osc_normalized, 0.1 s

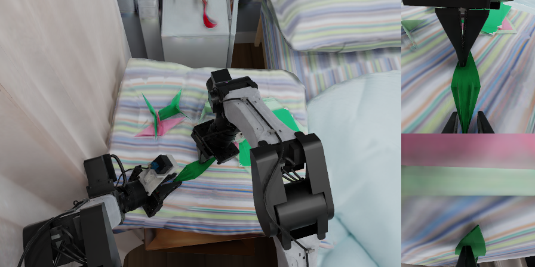R 376 9 16, -18 36 -92, -85 -52 -3, 0. L 327 80 19, 42 -75 -50, -87 -50 1, 22. Camera 71 34 793, 44 -3 -90, -5 -100 0

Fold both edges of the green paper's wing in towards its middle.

[0.000, 0.000, 0.000, 0.000, 0.000, 0.000, 1.00, 0.000, -0.005, 0.001, -0.004, -0.004, -0.002, 0.23]
